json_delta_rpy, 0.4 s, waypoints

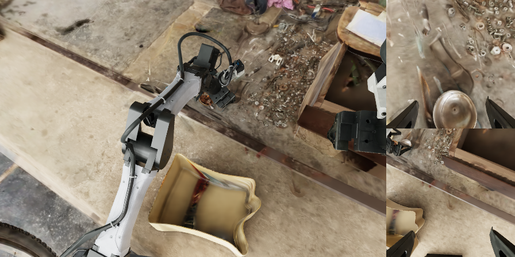R 278 -262 318, 47 2 -88, 0 -100 -2, 92. L 599 -21 46, 43 -49 -76, -82 -57 -9, 82. Camera 9 2 729, 53 9 -85, 12 -99 -3

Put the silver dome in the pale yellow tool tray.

{"right": {"position": {"x": 0.0, "y": 0.1, "z": 0.0}}, "left": {"position": {"x": -3.6, "y": 0.5, "z": -22.1}, "rotation": {"roll": 0.2, "pitch": 2.5, "yaw": 0.0}}}
